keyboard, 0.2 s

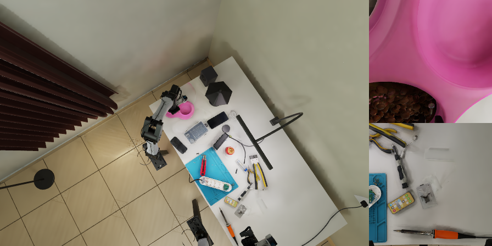R 349 1051 -442, 39 88 26, 53 1 -85, 95. L -85 1314 273, 6 99 -12, 56 -14 -82, 9. Camera 1360, -1 99 14, 100 1 0

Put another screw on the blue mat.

L> w1 x1
